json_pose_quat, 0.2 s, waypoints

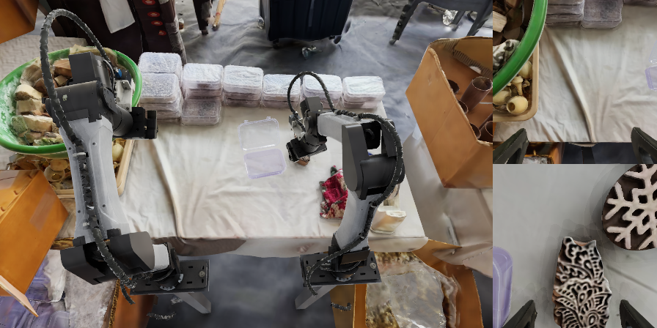R 372 -178 33, 22 9 -97, 34 -94 -1, 73. L 276 273 321, 48 -1 -88, -3 -100 0, 93. Camera -176 24 878, 52 -2 -85, -5 -100 -1
{"right": {"position": [0.372, -0.178, 0.033], "rotation": [0.027, -0.978, -0.171, -0.115], "gripper": 0.073}, "left": {"position": [0.276, 0.273, 0.321], "rotation": [0.003, 0.968, -0.015, 0.249], "gripper": 0.093}}

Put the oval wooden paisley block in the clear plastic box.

{"right": {"position": [0.375, -0.178, 0.030], "rotation": [0.023, -0.979, -0.168, -0.114], "gripper": 0.074}}
